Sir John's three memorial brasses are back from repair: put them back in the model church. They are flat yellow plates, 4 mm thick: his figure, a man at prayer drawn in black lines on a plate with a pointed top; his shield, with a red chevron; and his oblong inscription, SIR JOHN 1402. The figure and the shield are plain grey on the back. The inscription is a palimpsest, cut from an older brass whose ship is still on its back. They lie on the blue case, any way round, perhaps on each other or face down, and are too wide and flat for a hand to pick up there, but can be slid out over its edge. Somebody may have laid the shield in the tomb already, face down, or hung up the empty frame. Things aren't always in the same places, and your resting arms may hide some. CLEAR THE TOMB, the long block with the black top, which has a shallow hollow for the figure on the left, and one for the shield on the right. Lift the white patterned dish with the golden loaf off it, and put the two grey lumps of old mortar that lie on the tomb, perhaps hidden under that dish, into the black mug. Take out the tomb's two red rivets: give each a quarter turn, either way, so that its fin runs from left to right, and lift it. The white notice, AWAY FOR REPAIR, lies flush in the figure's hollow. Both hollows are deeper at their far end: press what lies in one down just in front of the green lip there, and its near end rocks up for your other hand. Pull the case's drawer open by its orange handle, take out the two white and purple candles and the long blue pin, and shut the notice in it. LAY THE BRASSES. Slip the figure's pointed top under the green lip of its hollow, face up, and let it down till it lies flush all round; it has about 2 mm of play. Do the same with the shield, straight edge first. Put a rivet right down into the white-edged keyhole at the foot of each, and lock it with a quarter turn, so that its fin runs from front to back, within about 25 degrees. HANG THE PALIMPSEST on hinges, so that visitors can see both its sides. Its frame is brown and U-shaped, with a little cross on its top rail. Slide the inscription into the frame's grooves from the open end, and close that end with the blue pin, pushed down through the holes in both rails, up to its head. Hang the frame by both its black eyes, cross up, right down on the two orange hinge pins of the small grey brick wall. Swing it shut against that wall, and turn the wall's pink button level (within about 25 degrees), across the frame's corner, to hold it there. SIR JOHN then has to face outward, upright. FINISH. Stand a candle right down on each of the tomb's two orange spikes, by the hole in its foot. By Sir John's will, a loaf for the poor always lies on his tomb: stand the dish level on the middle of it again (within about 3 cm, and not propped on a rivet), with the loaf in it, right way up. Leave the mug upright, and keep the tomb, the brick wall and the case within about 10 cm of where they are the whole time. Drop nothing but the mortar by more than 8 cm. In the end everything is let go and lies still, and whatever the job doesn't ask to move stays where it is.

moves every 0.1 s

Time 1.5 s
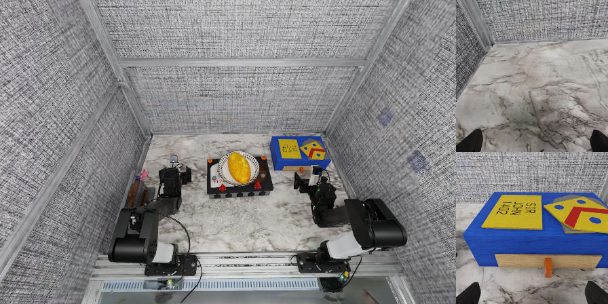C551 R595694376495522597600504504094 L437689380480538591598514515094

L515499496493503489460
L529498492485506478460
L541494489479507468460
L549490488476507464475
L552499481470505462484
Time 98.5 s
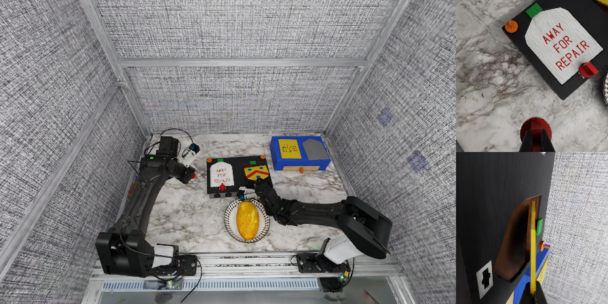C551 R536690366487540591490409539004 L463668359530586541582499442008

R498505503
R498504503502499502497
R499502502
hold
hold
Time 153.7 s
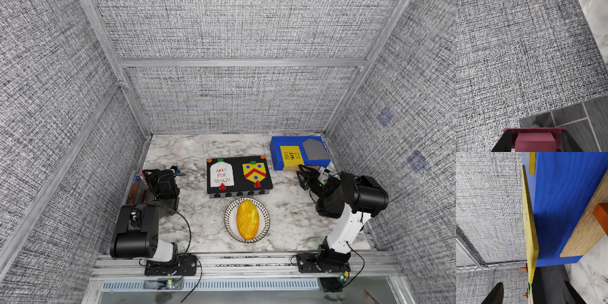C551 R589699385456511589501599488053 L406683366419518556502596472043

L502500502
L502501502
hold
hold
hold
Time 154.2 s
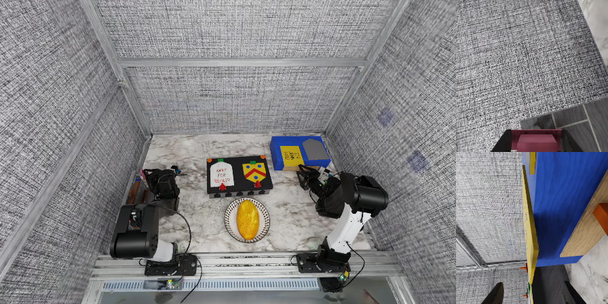C551 R589699385456511589501599488053 L407683366419518556501596472043

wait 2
L507499495
L515498489
L520497483
L519498476499496500500
L506486476494495496491
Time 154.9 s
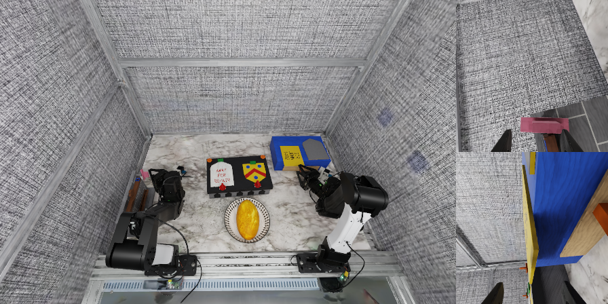C551 R589699385456511589501599488053 L415680364422516561500597474042

L496474477489496493491
L489460478485497488486
L488458480482498485491
L487470474472498475494
L487481467463497465500
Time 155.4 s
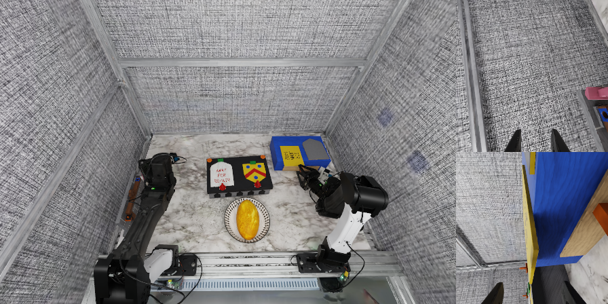C551 R589699385456511589501599488053 L412654361425531559516594471026

L487492459461492454500
L488497452461487445500
L491510446464480439500
L496520440467474435500
L502538437474469434500
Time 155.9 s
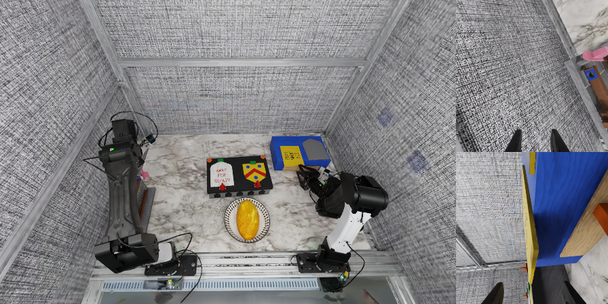C551 R589699385456511589501599488053 L401644354447577535566563460026

L509551437479466437500
L516568443487469449500
L516571457494471460500
L516552473498481475500
L511522488502489487500
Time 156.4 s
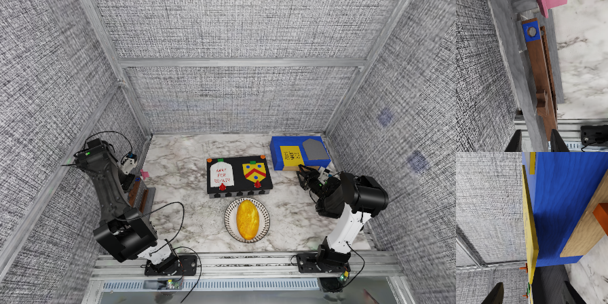C551 R589699385456511589501599488053 L401668338487599510598515485026

L507499498505495495500
L506495497503496497500
L506498494500497497500
L505500493499498497500
L505500492499498497500
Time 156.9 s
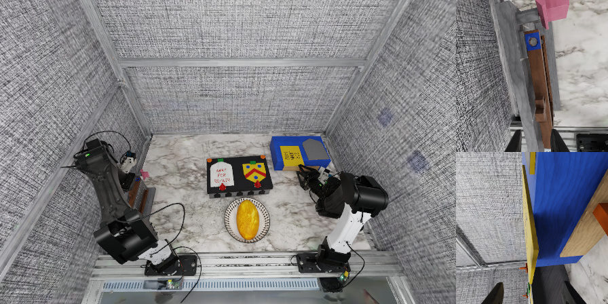C551 R589699385456511589501599488053 L401667339488598515598514489026

L504500492498499498500
L503500493
L502502495
L501502497
hold
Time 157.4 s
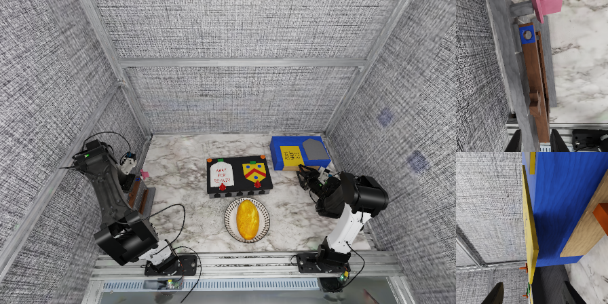C551 R589699385456511589501599488053 L402666338489599514599512489026

hold
hold
L497506502
L496511504
L495510505
L494510507
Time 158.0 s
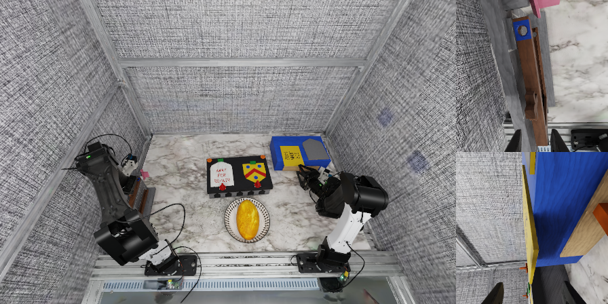C551 R589699385456511589501599488053 L403669337491599512599510489026

L493509508
L494511508
L494507507
L494507507
L494507507
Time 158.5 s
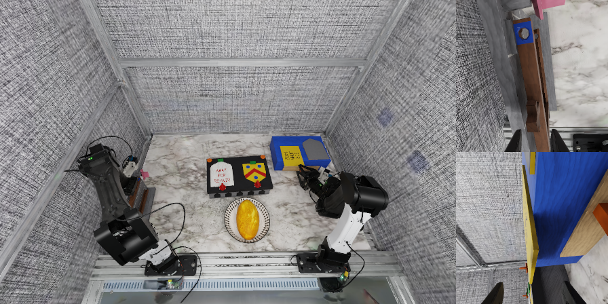C551 R589699385456511589501599488053 L402673338491599512599511489026

L495509507
L495508507
L495505506
L495503506
L495501505
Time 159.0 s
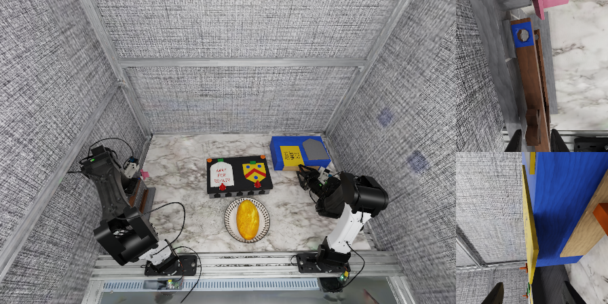C551 R589699385456511589501599488053 L402675338491599512599511490026

L496500505
L496500504
L497500504
L497501504
L498501503
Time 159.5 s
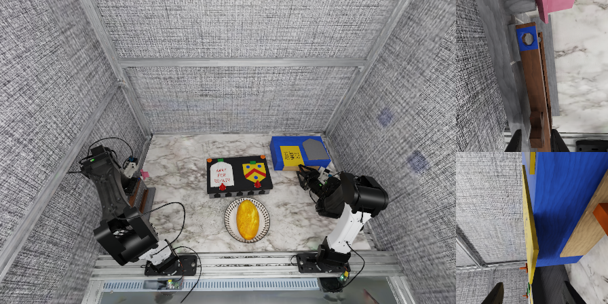C551 R589699385456511589501599488053 L401675339490599513599512490026

L499501502
hold
L500501500499504500487
L500501499498507500487
L508501499498514501492
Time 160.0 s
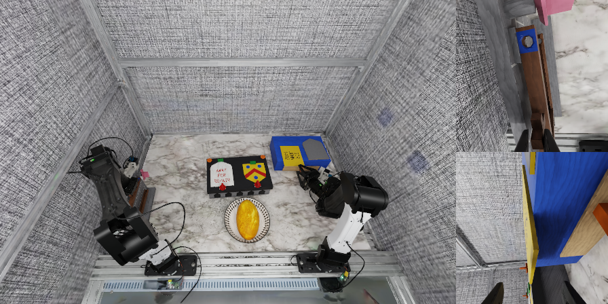C551 R589699385456511589501599488053 L401675339489598514598513486014

L517501498497521502500
L523502496497526502500
L527500493497529503500
L527496490498529503500
L526496488498530503500
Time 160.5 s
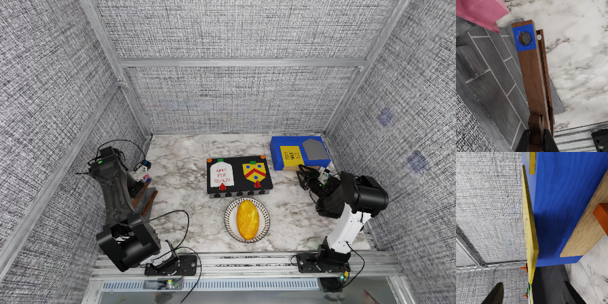C551 R589699385456511589501599488053 L409676338491599514590514458013

L526497485497530503500
L526498483496530503500
L525498481496531503500
L524498479496531503500
L521498476496531503500
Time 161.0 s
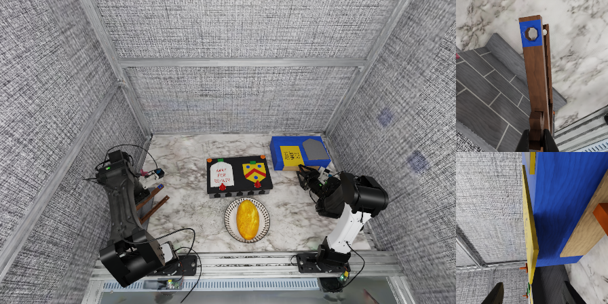C551 R589699385456511589501599488053 L417676333491598515568517429013

L520499475495531503500
L518499473495531504500
L518500472495532504500
L515500471494532504500
L513499470494532504500
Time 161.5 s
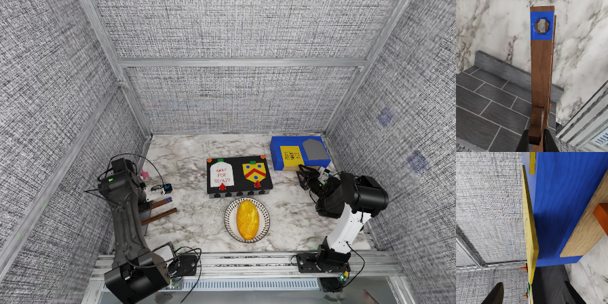C551 R589699385456511589501599488053 L423675324490598516538519409013

L509500472495527504500
L507500472496522504500
L505500479496514502500
L504500486496509501500
L503502491496505499500
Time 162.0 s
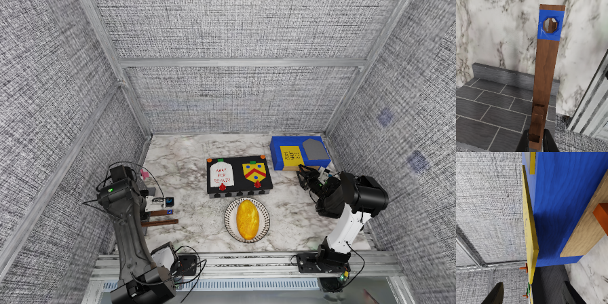C551 R589699385456511589501599488053 L425675317489598517516519403013

L503502493496502499500
L503502493497501499500
L503502493497501499500
L503502494497501499500
L502501496
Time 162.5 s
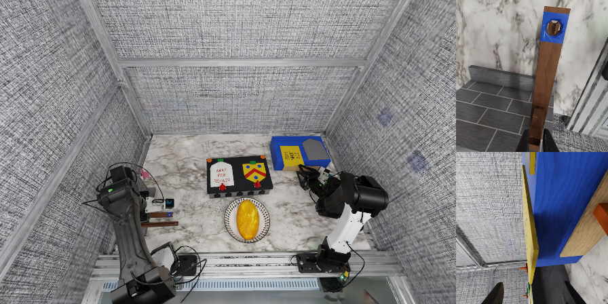C551 R589699385456511589501599488053 L425675316490598515515516402013

L501500497
hold
hold
hold
hold
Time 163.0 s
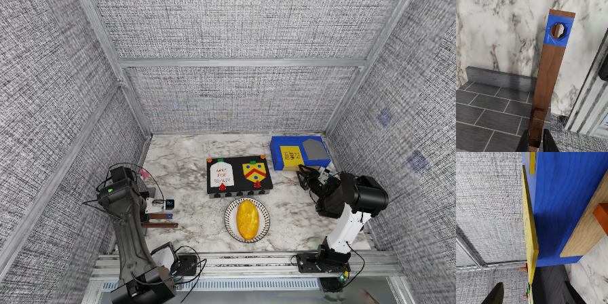C551 R589699385456511589501599488053 L426675315490599514515515402013

R498499504 L500500501501500500527
R495499509 L500500501501500500527
R493498513 L500500501501499500515
R493499515
R494502514 L500489501
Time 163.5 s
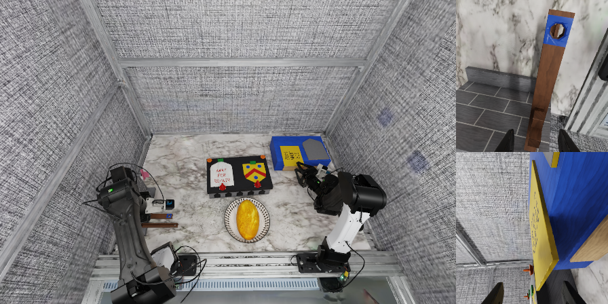C551 R586697388455509589502600491053 L426675315490599514515515402039

R495505514497501501500 L500478501
R495507514497501501500 L500468501
R495508514497501501500 L500465501
R497510510496501501500 L507481504499485495540
R499511506495501502500 L512495508499471491540
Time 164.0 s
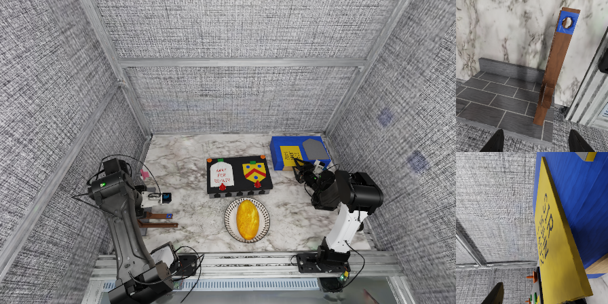C551 R583696393455508589502600492052 L426665317490598516520517404067

R501511503496501502500 L517506513499458488536
R501510502496501501500 L517507517500451487515
R500510502496501501500 L518508520500446488508
R500509502497501501500 L518508521499444488500
R500508502 L521509523499443489500
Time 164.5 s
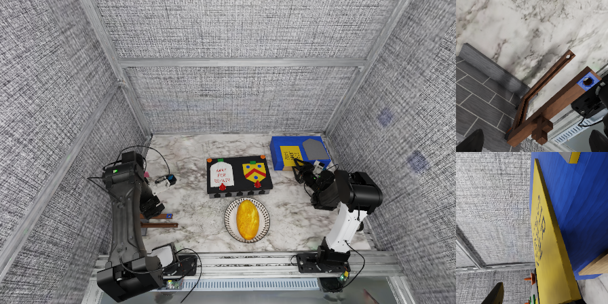C551 R583698393456510589501599490052 L432669323496600508569508428092

R500506501 L522510525499442490500
L525510527498442491500
L527511529497441492500
L534514532495443494500
L539515536494445497500
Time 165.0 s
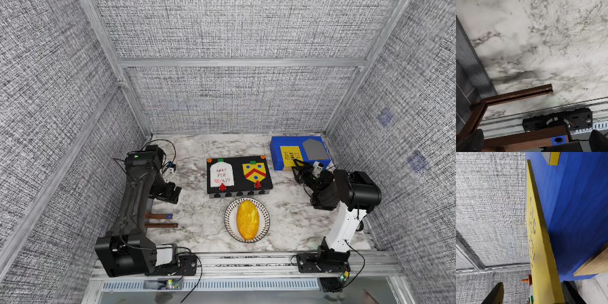C551 R584699393457510590501599489052 L441675333501600497598499482092

L529510528497459498500
L516504519500472499500
L506497510503483499500
L503495507503490499500
L502495507503494499500
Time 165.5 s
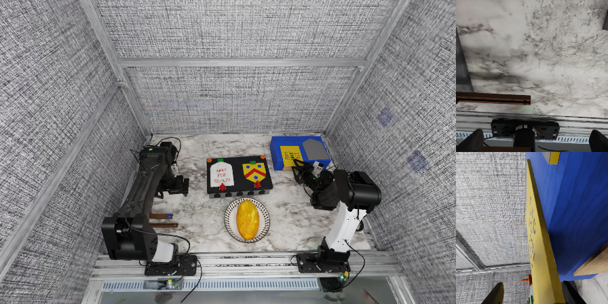C551 R584699393457510590501599489052 L446678337502600494600498510092

L502495507503497499500
L502497506503498500500
L501499504
L501500502
hold
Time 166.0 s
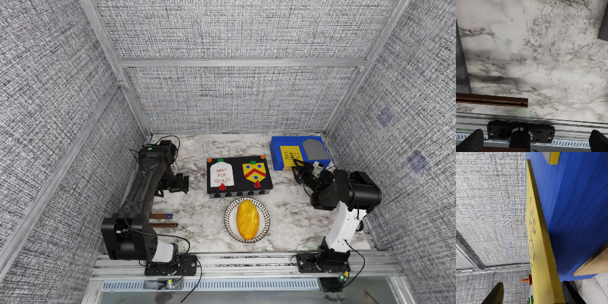C551 R584699393457510590501599489052 L446677339503600497599497513092

hold
hold
R500499500500500500460
R500499500500500500460
R500499500500500500467
